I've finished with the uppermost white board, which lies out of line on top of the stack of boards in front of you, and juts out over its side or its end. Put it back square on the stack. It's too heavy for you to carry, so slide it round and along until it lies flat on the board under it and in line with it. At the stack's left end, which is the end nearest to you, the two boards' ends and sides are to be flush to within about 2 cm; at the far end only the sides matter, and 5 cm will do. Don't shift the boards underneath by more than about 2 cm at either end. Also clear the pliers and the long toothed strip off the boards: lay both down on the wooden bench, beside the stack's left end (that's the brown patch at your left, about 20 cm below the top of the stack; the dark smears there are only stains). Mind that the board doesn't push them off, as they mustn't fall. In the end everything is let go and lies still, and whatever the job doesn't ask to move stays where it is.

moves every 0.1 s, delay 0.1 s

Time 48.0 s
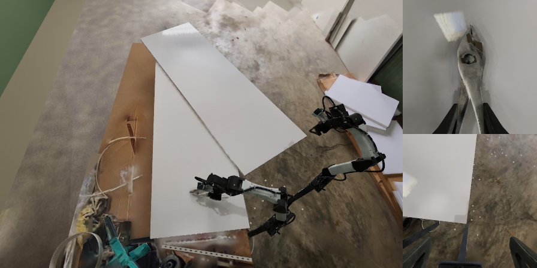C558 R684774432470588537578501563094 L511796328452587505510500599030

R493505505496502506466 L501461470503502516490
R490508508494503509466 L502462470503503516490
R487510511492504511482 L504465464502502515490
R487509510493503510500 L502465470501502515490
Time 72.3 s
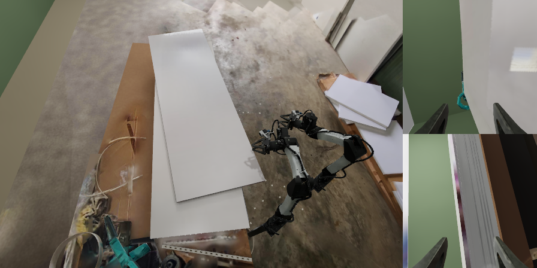C558 R641795465417523552520597489056 L580772395405529508530596501054

R507482504504504503500 L522518520497504508500
R507482504504504503500 L525520520497505508500
R506482504504504503500 L529521522497506508500
R506482504504504503500 L529532521497506508500
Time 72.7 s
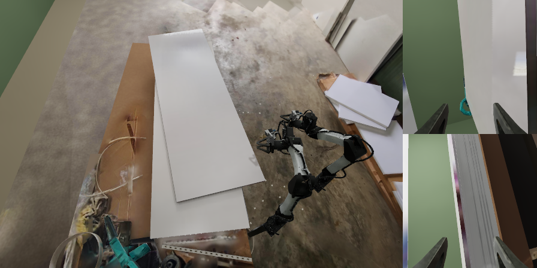C558 R641795465418523552520597488056 L588775401405527515527596497054

R506482504504504503500 L523540518498504508500
R506482504504504503500 L513536513498502507500
R506482504504504503500 L504535511500499506500
R505483504504504503500 L498533508501498506500
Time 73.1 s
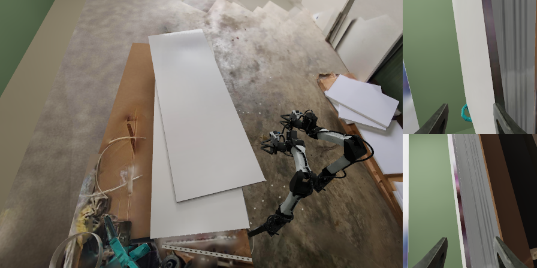C558 R641794465418522552519597489056 L596784404405525521524597492054

R504488503503503502500 L496534506501497506500
R502493503502502501500 L495532506500497505500
R501495502 L493526506500497505500
R501495502 L491522504501496505500
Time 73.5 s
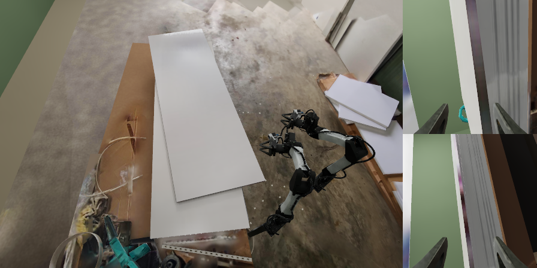C558 R642792465419521554518598490056 L596791405405524521524597493054

R500495502 L491520503500496505500
R500495502 L489519502499496505500
R500496501 L488520501498495505500
R500495501 L489518500498496505500
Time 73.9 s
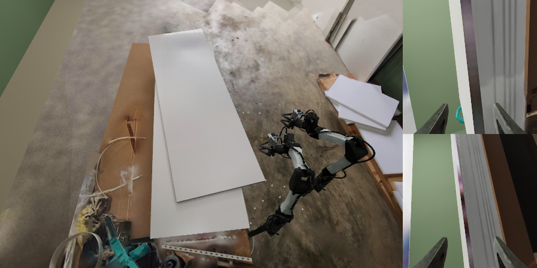C558 R642792465419521555518598490056 L596794406405524521524597495054

R500495501 L488516500498495505500
R500495501 L486514500498495505500
R500495501 L486513500498495505500
R500496501 L488512500498496505500
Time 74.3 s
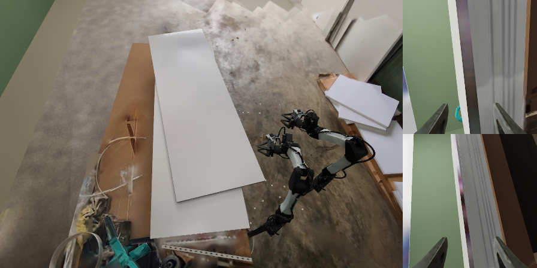C558 R643792465419521555518598490056 L594796406405524519524597496054

R500496501 L492511501498497505500
R500496501 L493511501497497505500
R500496501 L493510500496497505500
R500496501 L493510500496497505500
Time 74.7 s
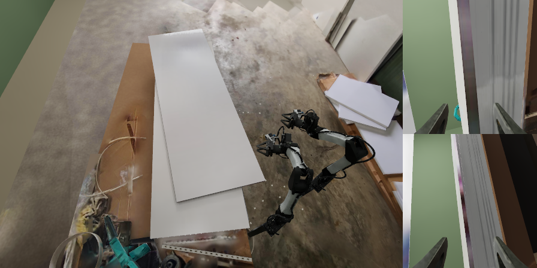C558 R643792466419521555518598490056 L593796406405524518524597497054

R500496501 L493510500496497505500
R500496501 L494510500496497505500
R500496501 L493510500496497505500
R500497501 L493510500496497505500
R500497501 L493509500497497505500
R500497501 L493509499496497505500
R500497501 L493509499496497505500
R500497501 L493509499496497505500
R499497501 L493509499496497505500
R499497501 L493509499496497505500
R499497501 L494508499497498505500
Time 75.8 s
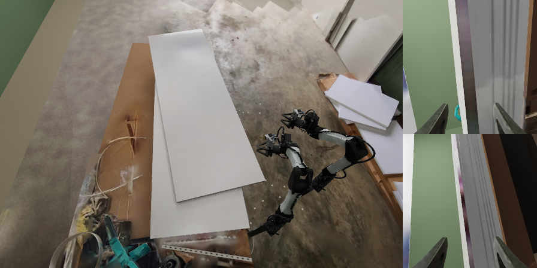C558 R643791466419520555518598490056 L593797406404523518523597496054

R499497501 L496504499499498504500
R499497501 L498501499
R499497501
R499497500
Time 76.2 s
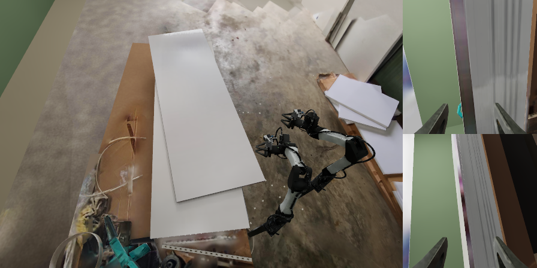C558 R643791466419520555518598490056 L591799406403521516520598495054

R499497500
R499497501
R499498500
R499498500
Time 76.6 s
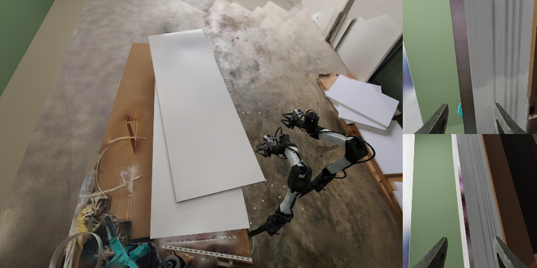C558 R643791466419520555518598490056 L591799406403520515519598495054

R499498500
R499498500
hold
L497500500
L494500500500499499500
L488500499499497499500
L485499499498496500500
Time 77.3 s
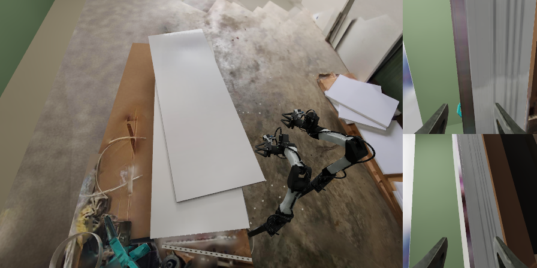C558 R643791466419520555517598490056 L590799406403520514519598496054

L483498500499496499500
L483496501500496499500
L486492502501497499500
L489492504500498499500
